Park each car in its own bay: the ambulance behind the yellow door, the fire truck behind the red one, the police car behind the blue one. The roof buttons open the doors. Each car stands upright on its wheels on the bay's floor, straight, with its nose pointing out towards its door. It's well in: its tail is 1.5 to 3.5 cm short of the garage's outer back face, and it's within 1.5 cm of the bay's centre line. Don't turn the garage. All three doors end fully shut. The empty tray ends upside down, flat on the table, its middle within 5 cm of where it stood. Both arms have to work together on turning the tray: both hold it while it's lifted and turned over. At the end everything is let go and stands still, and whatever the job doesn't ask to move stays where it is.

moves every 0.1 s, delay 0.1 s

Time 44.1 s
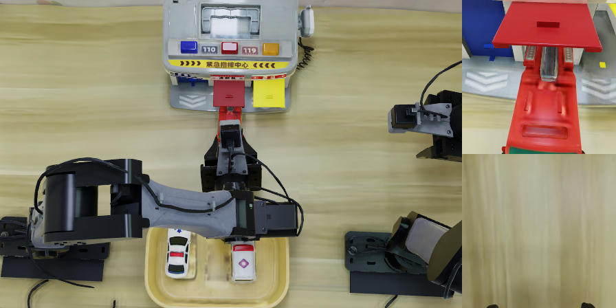C576 R577732315464593502503499600055 L500751322495546589600500506041

L499500509
L499500509
L498500509
L498500509
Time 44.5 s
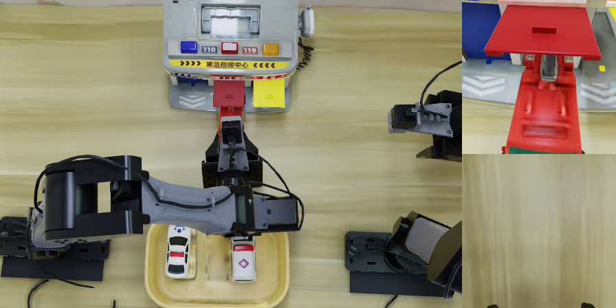C576 R577732315464593502503499600055 L501751323495546589600500506041

L498500509502500500490
L499499508
L499498507
L497499507
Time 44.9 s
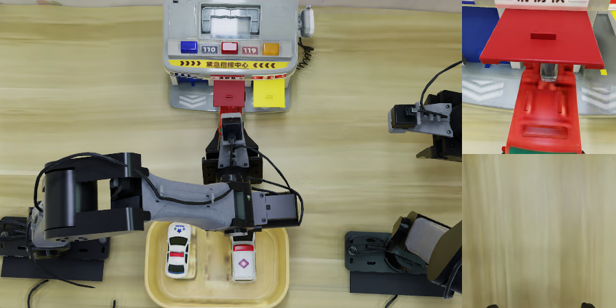C576 R577732315464593502503499600055 L501751325495546589600500506041

L497499506
L497499505
L498498504
L498498504
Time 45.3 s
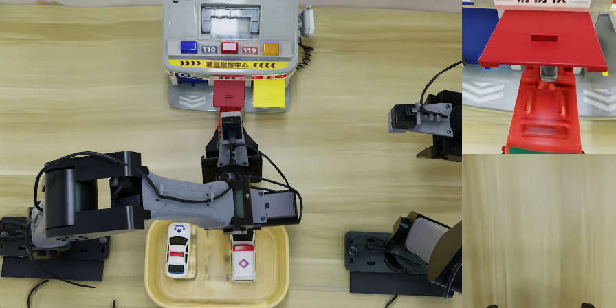C576 R577732315464593502503499600055 L501752325495546589600500505041

L498498504
L499498504
L501497502
L501496501
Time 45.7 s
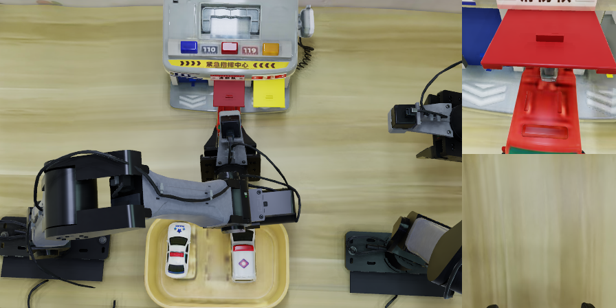C576 R577732315464593502503499600055 L500752326495545589600501506041

L501496500
L500497500
L500497500
L500497500
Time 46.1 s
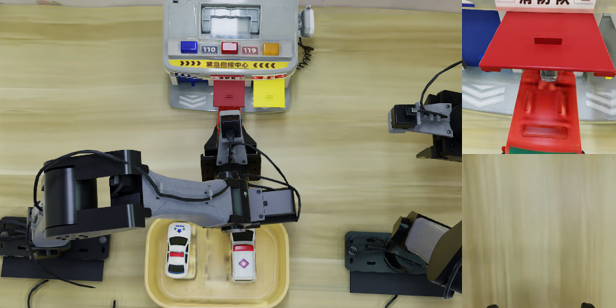C576 R577732315464593502503499600055 L500752326495545589600500505041

L500498500
hold
hold
hold
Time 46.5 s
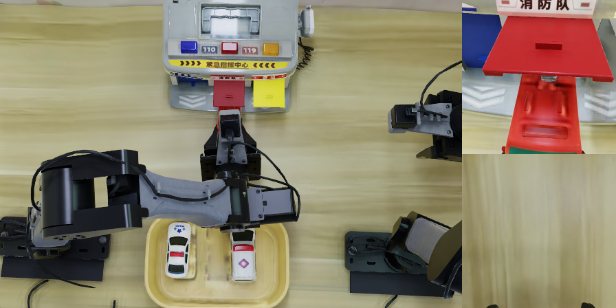C576 R577732315464593502503499600055 L500751326495545589600500505041

L501500501
L501500502
L502500504
L502500506
L503501507
L503501508
